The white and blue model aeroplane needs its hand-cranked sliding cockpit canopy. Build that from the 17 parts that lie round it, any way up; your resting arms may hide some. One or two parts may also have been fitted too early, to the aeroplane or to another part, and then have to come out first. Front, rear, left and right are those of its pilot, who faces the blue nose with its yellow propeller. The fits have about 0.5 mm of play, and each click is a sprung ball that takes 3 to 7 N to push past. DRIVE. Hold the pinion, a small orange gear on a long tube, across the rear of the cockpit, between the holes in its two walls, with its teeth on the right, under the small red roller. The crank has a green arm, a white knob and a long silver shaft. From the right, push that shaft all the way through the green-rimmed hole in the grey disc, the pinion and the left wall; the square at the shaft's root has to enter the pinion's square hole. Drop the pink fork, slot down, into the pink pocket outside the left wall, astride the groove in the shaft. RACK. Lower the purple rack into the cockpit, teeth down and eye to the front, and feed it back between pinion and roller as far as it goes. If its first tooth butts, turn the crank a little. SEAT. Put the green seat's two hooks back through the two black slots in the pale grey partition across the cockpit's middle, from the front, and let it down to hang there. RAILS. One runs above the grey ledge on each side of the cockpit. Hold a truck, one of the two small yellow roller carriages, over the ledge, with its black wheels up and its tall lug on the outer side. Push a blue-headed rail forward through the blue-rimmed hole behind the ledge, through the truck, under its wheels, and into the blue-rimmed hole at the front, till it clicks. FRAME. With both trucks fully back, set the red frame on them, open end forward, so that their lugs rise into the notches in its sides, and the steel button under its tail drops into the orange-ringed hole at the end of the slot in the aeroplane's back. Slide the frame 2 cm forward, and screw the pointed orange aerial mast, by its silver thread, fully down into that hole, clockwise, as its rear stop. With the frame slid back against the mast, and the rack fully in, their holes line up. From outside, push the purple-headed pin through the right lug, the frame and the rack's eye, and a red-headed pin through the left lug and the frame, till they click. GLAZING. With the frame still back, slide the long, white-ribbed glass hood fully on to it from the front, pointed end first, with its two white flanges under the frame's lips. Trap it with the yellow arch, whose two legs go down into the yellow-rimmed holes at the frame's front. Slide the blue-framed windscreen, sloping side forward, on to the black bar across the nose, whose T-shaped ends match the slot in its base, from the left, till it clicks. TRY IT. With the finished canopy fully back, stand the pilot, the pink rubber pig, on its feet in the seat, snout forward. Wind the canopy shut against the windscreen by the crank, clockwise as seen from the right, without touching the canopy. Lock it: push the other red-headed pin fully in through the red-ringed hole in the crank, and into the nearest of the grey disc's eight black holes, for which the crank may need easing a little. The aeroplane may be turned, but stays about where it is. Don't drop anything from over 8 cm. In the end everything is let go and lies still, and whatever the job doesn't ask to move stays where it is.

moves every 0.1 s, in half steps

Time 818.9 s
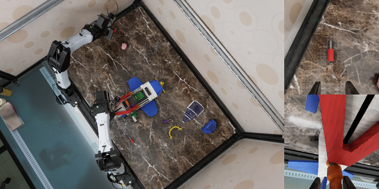C581 R454804265493599490582500443029 L455815406525586544586502448032

R514468500531380488500
R514474508525370493500
R512484511517362497500
R507488510513356499500
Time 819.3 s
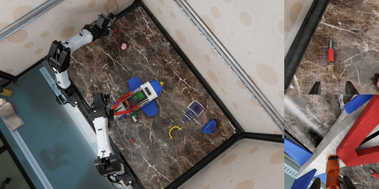C581 R455802265499600496600501499029 L455815406525586544586502448032

R507490507510350500500
R505490506510348500500
R505488506509348501500
R503488507509348501500
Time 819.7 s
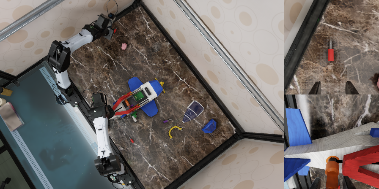C581 R455802265500600497577502564029 L455815406525586544586502448032

R503488507508348503500
R503488507508348503500
R503488507508360503500
R503488507508372503500
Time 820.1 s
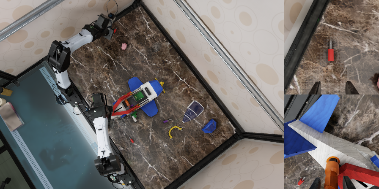C581 R455802265501600498519502598029 L455815406525586544586502448032

R503488507508398503500
R503488507506420502500
R503488507506448502500
R503488507506470502500
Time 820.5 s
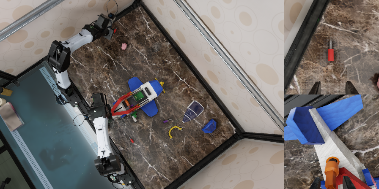C581 R456802265501600498483502599029 L455815406525586544586502448032

R503488507506484502500
R503488507506490502500
R503488507505494503500
R501488506505496503500
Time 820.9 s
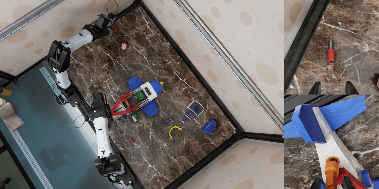C581 R456802265501600498479502598029 L455815406525586544586502448032

R501488506505496503500
R501488506505496503500
R501488506505498503500
R501488506505498503500
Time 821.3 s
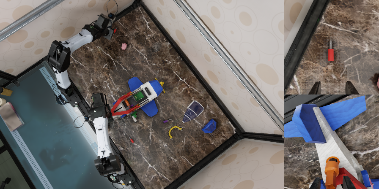C581 R456802265501600498478502598029 L455815406525586544586502448032

R501488506505498503500
R501488506505498503500
R501488506505498503500
R501488506505498503500
R499488504505498503500
R499488504505498503500
R499490504505500503500
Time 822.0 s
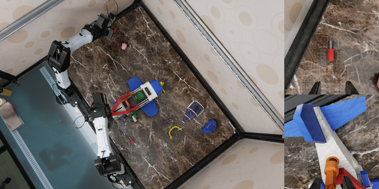C581 R456802266501600498477502597029 L455815406525586544586502448032

R499490504505500503500
R499490504505500503500
R499490502
R499490502
R499490502
R499490502
R500490500
R499490502
R502492501
R503496500502500504500
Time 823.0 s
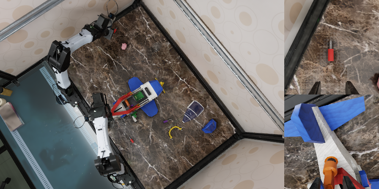C581 R456802266501600499476501597029 L455815406525586544586502448032

R503496500
R503496500
R501496498
R500496497
R500496497
R500496497
R500496497
R500496497
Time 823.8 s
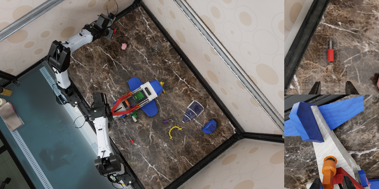C581 R456802266501600499476501597029 L455815406525586544586502448032

R502496497
R502496497
R502498497
R501502496
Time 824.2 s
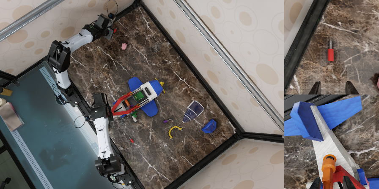C581 R456801267499600500476500597029 L455815406525586544586502448032

R501502496
R501502496
R501502496
R501502496
R501502496
R501502496
R501502496
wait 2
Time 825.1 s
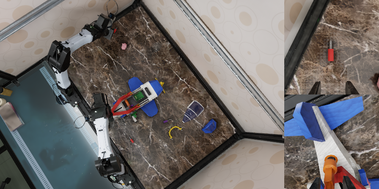C581 R456801266499600500476500597029 L455815406525586544586502448032

hold
R500500500500500500495
R500500500500502500495
R500500500500502500490
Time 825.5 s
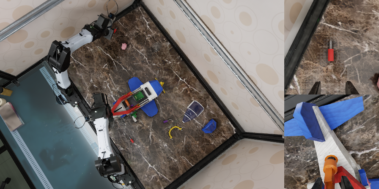C581 R456801266499600500476500597024 L455815406525586544586502448032

R500500500500500500490
R500500500500500500490
R500500500500502500491
R500500500500502500493
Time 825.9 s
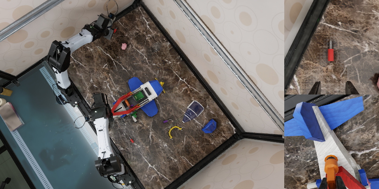C581 R456801266499600500476500597011 L455815406525586544586502448032

R500500500500500500494
R500500500500500500495
R500500500500500500495
R500500500500500500495
R500500500498546499505
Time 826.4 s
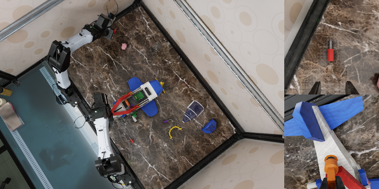C581 R456801266499600500478500598010 L455815406525586544586502448032

R500502500497590500500
R500502500497628500500
R500502500497648500500
R499502502497660500500
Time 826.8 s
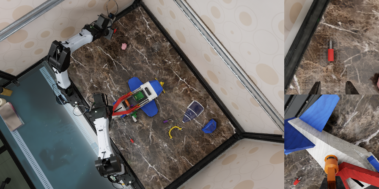C581 R456801266500600499531501595010 L455815406525586544586502448032

R499502502499666502500
R498502503500668500500
R498502503500668500500
R498502506500668500500
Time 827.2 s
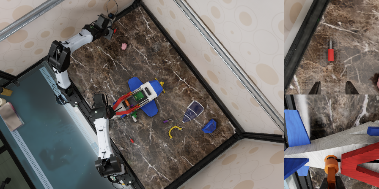C581 R456802265499600499589502546010 L455815406525586544586502448032

R498502506501668498500
R500502507500668497500
R500502507500670497500
R501502508500670497500
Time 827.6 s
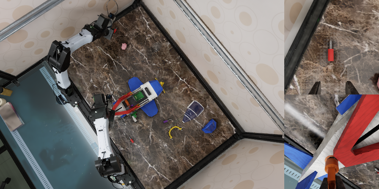C581 R455802265497600498596502471010 L455815406525586544586502448032

R501500508501670496500
R504500508499670494500
R504500508499670494500
R505500506499626494500
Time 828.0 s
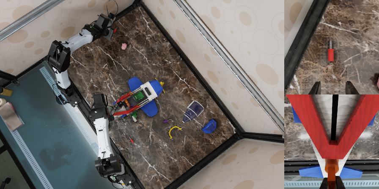C581 R454802265496600499549501413010 L455815406525586544586502448032

R508500506500580493500
R508500506500544493500
R508498503500524493500
R509498504500514493500
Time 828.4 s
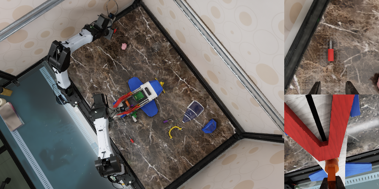C581 R454802266496600499527500404010 L455815406525586544586502448032

R508498503500510493500
R508498503500508493500
R508498503500506493500
R508498503500504493517
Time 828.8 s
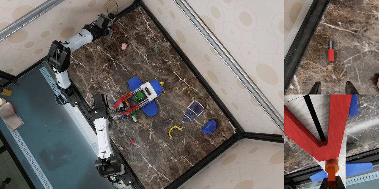C581 R454802266496600499525500403012 L455815406525586544586502448032

R508498503500504493517
R508498503500504493512
R508498506500504493500
R508498506500504493500
R508498506502502494500
R508498506503458492500
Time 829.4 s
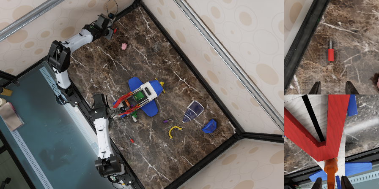C581 R454802265496600499526500403025 L455815406525586544586502448032

R508498506505412493500
R508498506505374493500
R508498506505354493500
R508498506505344493500
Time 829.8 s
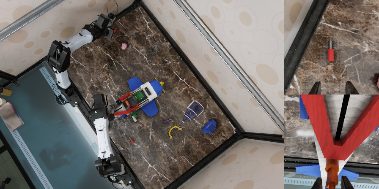C581 R454802265496600499572502431025 L455815406525586544586502448032

R508498506505340493500
R508498506506338495500
R507498507506336495500
R509498509506336495500
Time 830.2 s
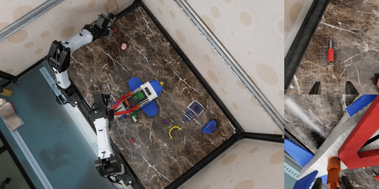C581 R454802265496600498600504500025 L455815406525586544586502448032

R509498509506334495500
R509498509506334495500
R509498509506334495500
R509498509506334495500
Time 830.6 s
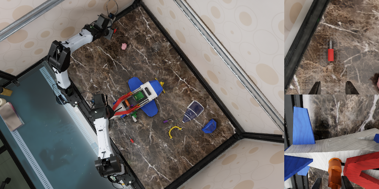C581 R454802265497600498570504571025 L455815406525586544586502448032

R509498509506334495500
R509498509506336495500
R507498507505336496500
R506498509505380496500
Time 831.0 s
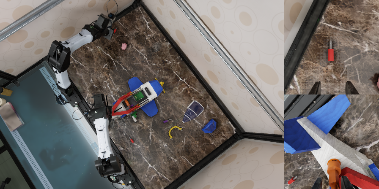C581 R455802265498600498501502600025 L455815406525586544586502448032

R506498509505424496500
R506498509503462495495
R506498509502480497495
R506498509502490497490
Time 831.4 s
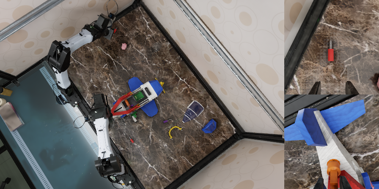C581 R455802265498600499478501598020 L455815406525586544586502448032

R506498509502496497490
R506498509502498497491
R506498509502498497493
R507498507502500497494
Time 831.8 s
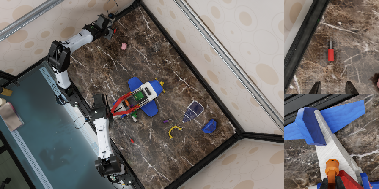C581 R455802265498600499477500597010 L455815406525586544586502448032

R505498506501500496495
R505498506501500496495
R505498506501500496495
R505498506501546496505
R505500506500590497500
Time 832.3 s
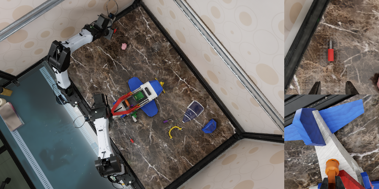C581 R455802265498600499485501599009 L455815406525586544586502448032

R505500506498628496500
R505500506498648496500
R507500505498660496500
R507500505498666496500
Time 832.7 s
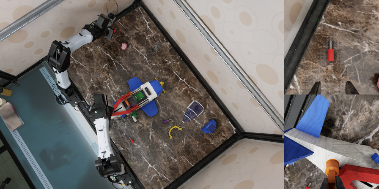C581 R455803266497600500548502588009 L455815406525586544586502448032

R508500503498668496500
R508500503496668495500
R506500502496668495500
R507500500495668497500
